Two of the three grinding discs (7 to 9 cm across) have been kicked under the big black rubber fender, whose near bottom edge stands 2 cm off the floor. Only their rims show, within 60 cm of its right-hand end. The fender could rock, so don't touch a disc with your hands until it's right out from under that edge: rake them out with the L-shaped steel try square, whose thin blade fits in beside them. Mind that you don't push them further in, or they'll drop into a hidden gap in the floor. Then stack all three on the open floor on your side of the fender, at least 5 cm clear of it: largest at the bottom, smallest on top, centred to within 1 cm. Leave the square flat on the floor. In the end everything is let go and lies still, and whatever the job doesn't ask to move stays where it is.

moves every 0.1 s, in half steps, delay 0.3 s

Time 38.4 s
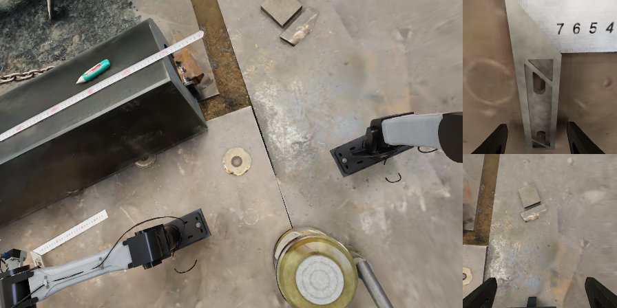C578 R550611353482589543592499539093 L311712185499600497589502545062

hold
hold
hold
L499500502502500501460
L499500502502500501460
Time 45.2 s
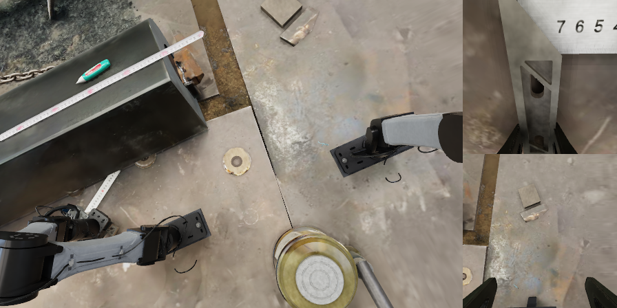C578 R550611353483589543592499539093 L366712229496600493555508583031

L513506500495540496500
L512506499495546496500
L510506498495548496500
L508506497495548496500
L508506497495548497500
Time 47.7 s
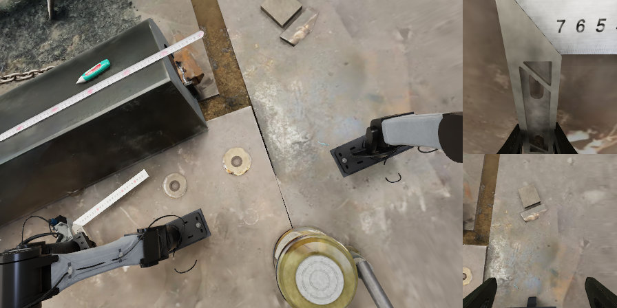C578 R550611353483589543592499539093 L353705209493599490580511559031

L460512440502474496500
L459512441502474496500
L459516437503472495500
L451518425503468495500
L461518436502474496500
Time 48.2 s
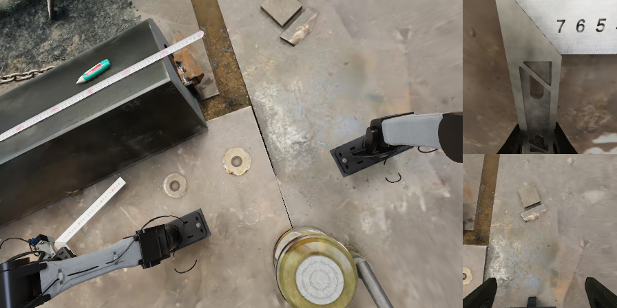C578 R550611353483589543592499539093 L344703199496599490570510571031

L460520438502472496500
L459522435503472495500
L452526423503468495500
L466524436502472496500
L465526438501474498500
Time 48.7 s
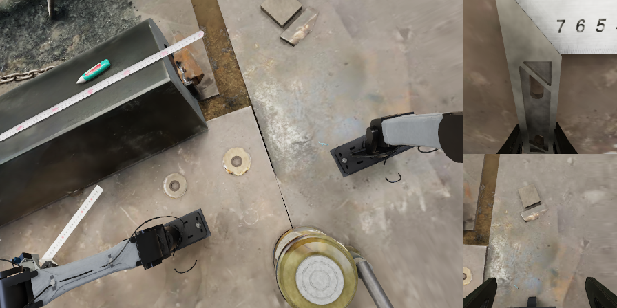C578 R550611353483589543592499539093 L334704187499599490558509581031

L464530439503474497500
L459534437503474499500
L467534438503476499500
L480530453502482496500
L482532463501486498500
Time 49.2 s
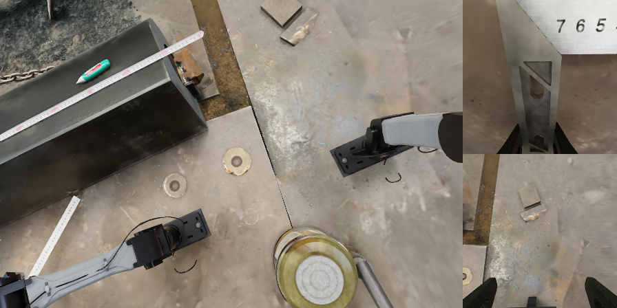C578 R550611353483589543592499539093 L324705175499599489544510589031

L484534468501490498500
L487536470503492499500
L494536471502492496500
L495534472502492496500
L497534472501492498500
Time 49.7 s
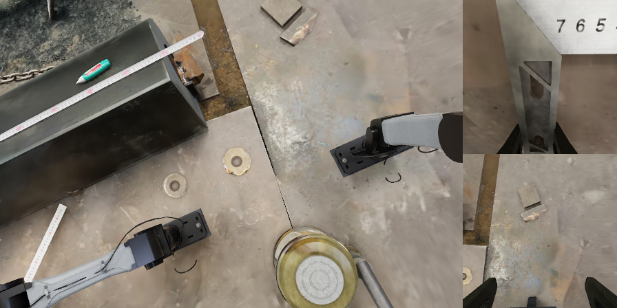C578 R550611353483589543592499539093 L318706170498599488538512592031

L497534472503494499500
L495534472503494499500
L496532474503494499500
L502532481503494497500
L505530485503496497500
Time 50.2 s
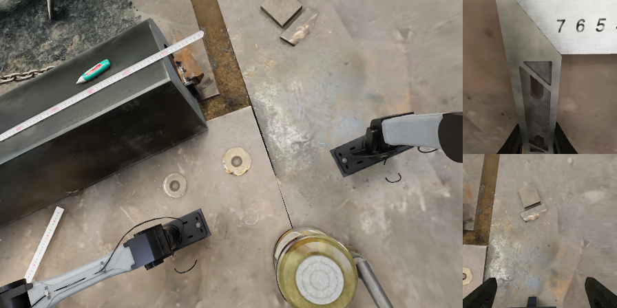C578 R550611353483589543592499539093 L316707167497599487536513593031

L507530485504496495500
L507530485504496495500
L507530485503496495500
L509526491
L507516494
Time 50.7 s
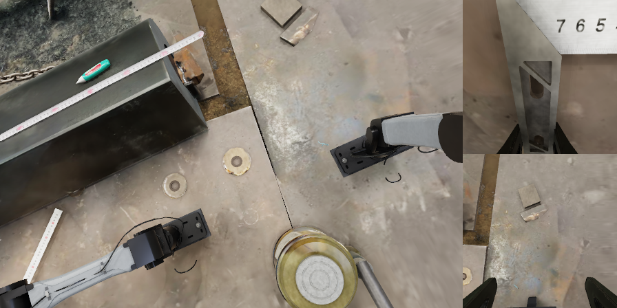C578 R550611353483589543592499539093 L315708166497599487535513593031

L499504497
hold
hold
hold
hold
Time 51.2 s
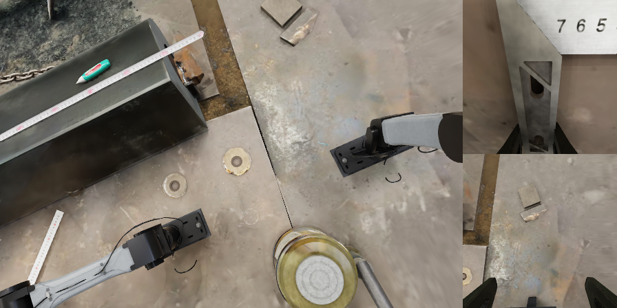C578 R550611353483589543592499539093 L316711165499599489533511594031

L490502526
L482502553502498496500
L473502573
L463502591502500496500
L458500595
L462500588
L468500574
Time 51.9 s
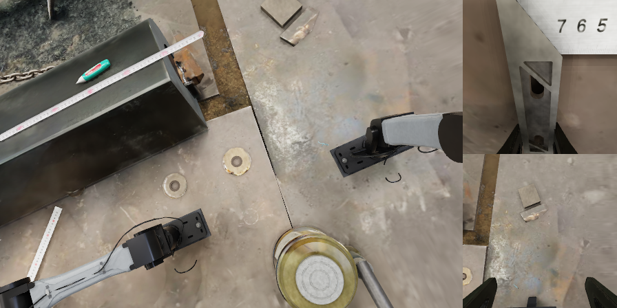C578 R550611353483589543592499539093 L313711172502599489533510594031

L473500563499500502500
L479500556497508503500
L481500555497516503500
L484500554497522503500
L494502552496528498500
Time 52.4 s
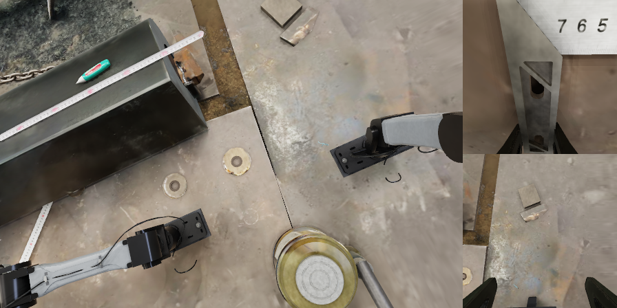C578 R550611353483589543592499539093 L307712186501599489535510593031

L500502553495532496500
L503498552495534496500
L500496553494534499500
L499494555496534500500
L514494557496534498500
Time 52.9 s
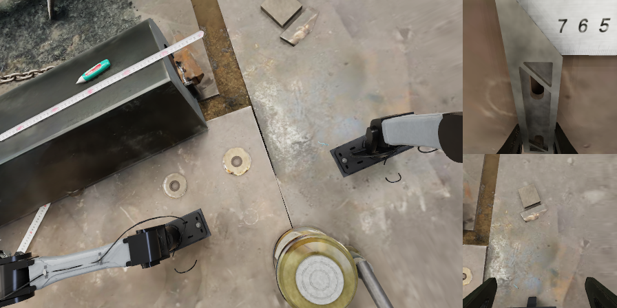C578 R550611353483589543592499539093 L303713194497599488546512588031

L528496559497532497500
L533496548498538495507
L532496537497546492500
L527496528497550492500
L525496522497552492500
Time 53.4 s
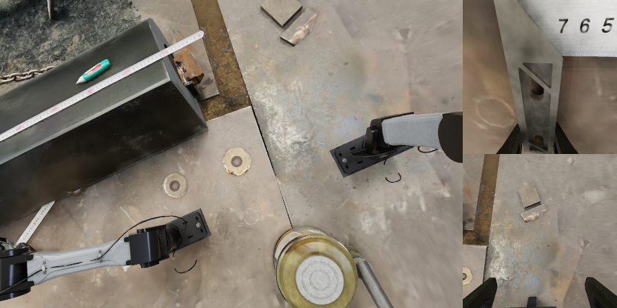C578 R550611353483589543592499539093 L303713200492599486558516580032

L523496522499552493500
L521496521499552493500
L521496521499550493500
L522496519501550494500
L523496517501550494500
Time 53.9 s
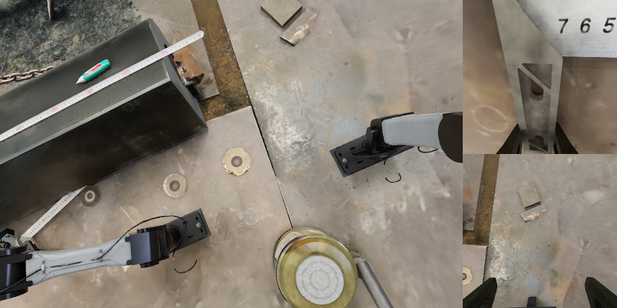C578 R550611353483589543592499539093 L304712201489598486576517562032

L524496520501550494500
L524496520501544494500
L524496520503538495500
L525496518504526495500
L527496519504516495500
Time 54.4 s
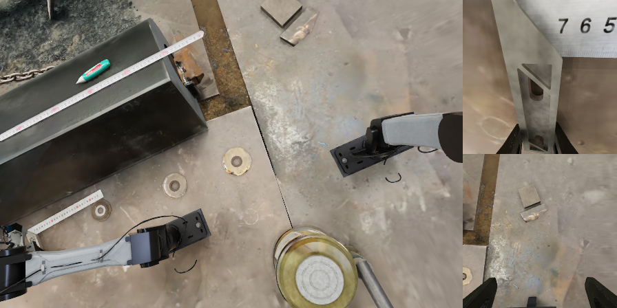C578 R550611353483589543592499539093 L305712202487598487590518540032

L528496521504506495500
L529496522506500496500
L532494530507494494500
L535494534507490494500
L533492533506490496500
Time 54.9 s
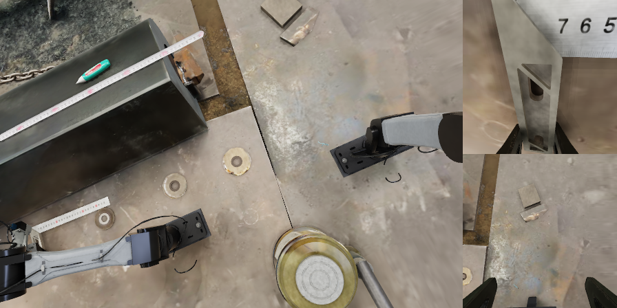C578 R550611353483589543592499539093 L306712202486598487593517533032

L532492537506494496500
L530490540504496495500
L527490541504498495500
L529488542506498496500
L527488541506498496500
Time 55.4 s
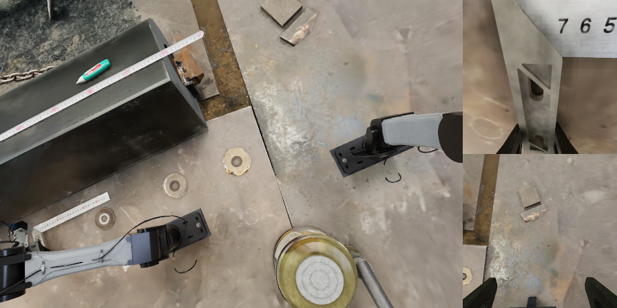C578 R550611353483589543592499539093 L309713203488598487591516539032

L523488537506500496500
L519488531505502498500
L517488530507502499500
L517488530505504498500
L519488531505504498500
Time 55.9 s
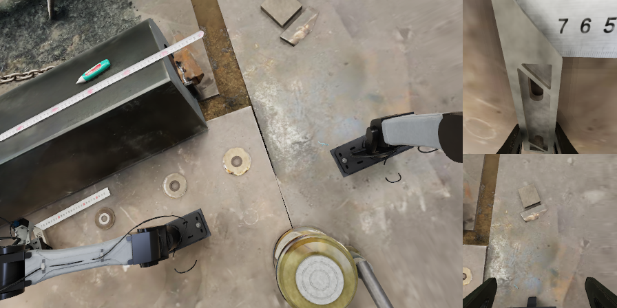C578 R550611353483589543592499539093 L310713205489598486589515542032

L510488527506504501500
L501488516
L497488505
L494488499
L493488497
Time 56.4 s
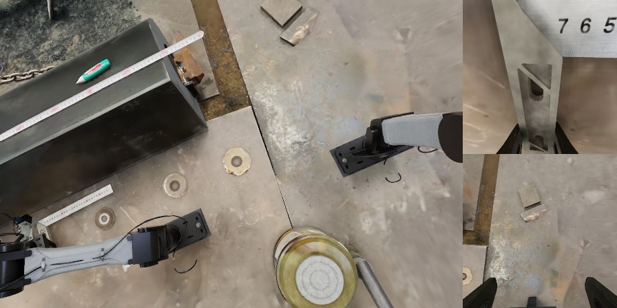C578 R550611353483589543592499539093 L313713209492599489591512541032

L494490495
L495494496
L497496497
L497498497
L497498497
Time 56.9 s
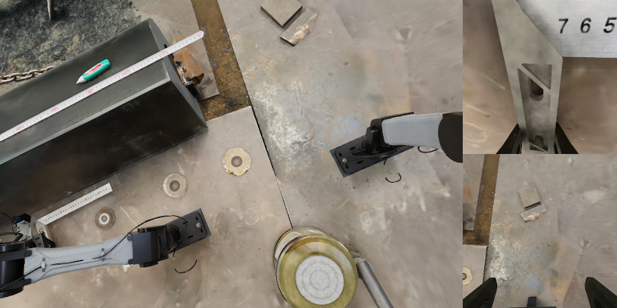C578 R550611353483589543592499539093 L313711210490599490590513541032

hold
L498498499500500500540
L498498499500500500540
L498500499500500500540
L498504499498500499522
L499504497498500499511
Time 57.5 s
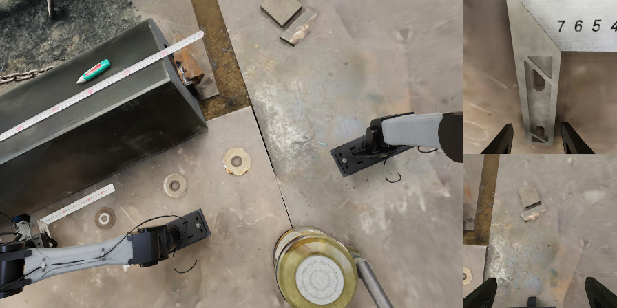C578 R550611353483589543592499539093 L313711210490599490590513541071

L499504497
L499504497
L498504499
L499486497
L499466497498502499500
L522456510498510499500
L541448521499518502500
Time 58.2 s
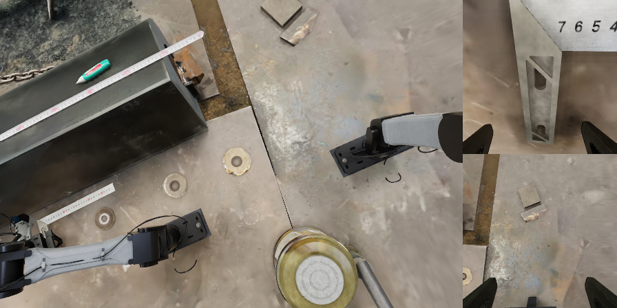C578 R550611353483589543592499539093 L313710210490599490590513541092

L554452527497522501500
L568478538499528497500
L580504546501530494500
L593518547500530491500
L569516536502524492500
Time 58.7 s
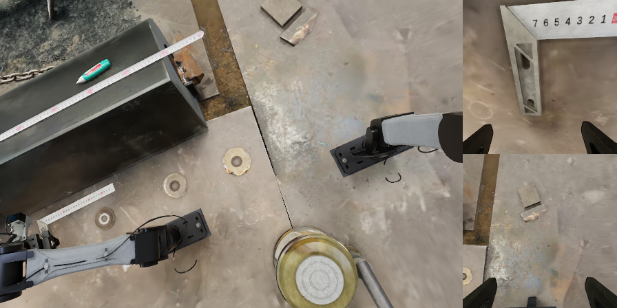C578 R550611353483589543592499539093 L319700212488599490593515534092

L567512537501522494500
L573510538502524496500
L591512546502526492500
L569512536502522492500
L567512535503522495500
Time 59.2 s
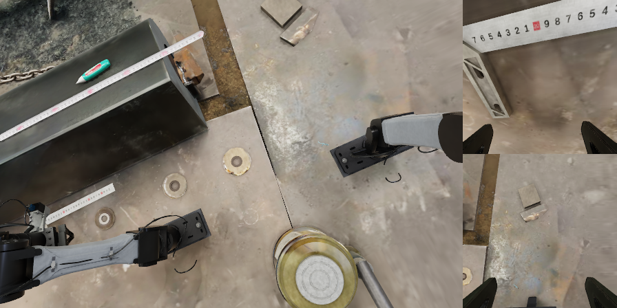C578 R550611353483589543592499539093 L333702219490599490597512521092

L576514537503522495500
L594514545503526493500
L569512536503520495500
L570514534503520493500
L576514537503520495500
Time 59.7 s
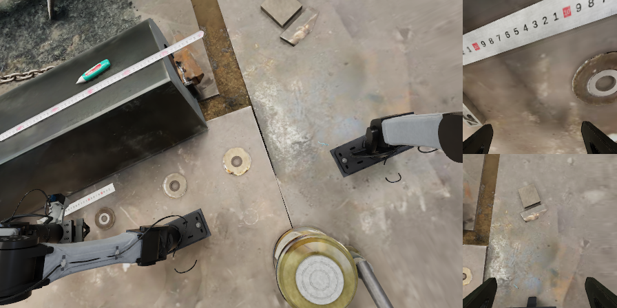C578 R550611353483589543592499539093 L347702226491599492599510509092

L595516543502524492500
L573512533503520493500
L572512531503518493500
L579514534503520493500
L597514542502524492500
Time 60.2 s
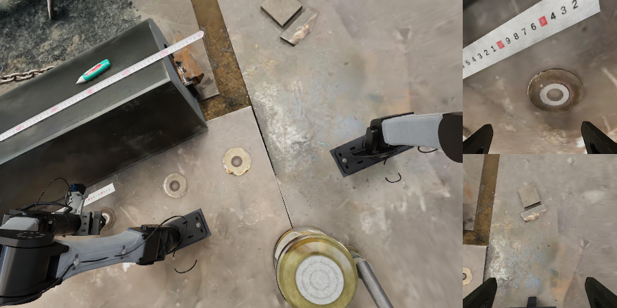C578 R550611353483589543592499539093 L358702232491599493600509498092

L574514532502516492500
L573512529502514492500
L581514530502514492500
L598514536502516492500
L577514524502510492500
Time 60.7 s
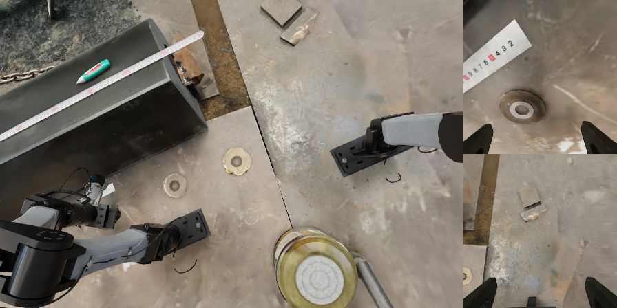C578 R550611353483589543592499539093 L371702239492600495599507485092

L573512523502510492500
L582512527502510492500
L598512532500514491500
L579514519500508491500
L578514516501506489500
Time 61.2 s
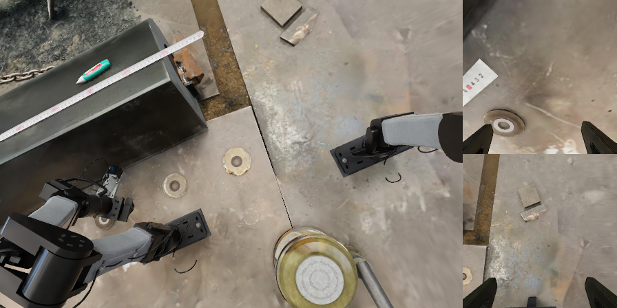C578 R550611353483589543592499539093 L384702247492600497596507473092

L587514516499508488500
L599514524499512488500
L578514512498506490500
L577514509496506489500
L584514510494508489500
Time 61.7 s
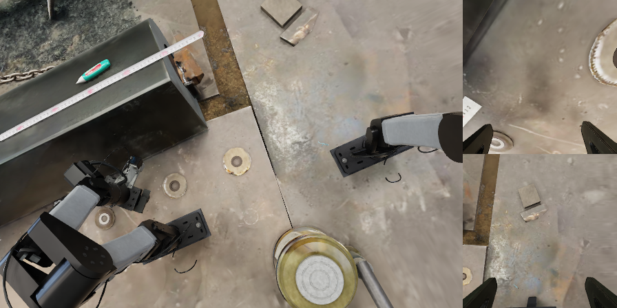C578 R550611353483589543592499539093 L398702256493600500592507461092

L591514513494512489500
L573514503495506491500
L565514497495506491500
L558514494494510493500
L554514492493512492500
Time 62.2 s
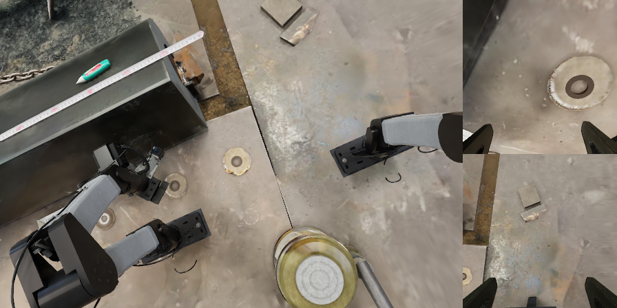C578 R550611353483589543592499539093 L411702263495600501587505451092

L547514489492510494500
L539514487492508494500
L533514486492506494500
L526514486492506494500
L526514486492506494500
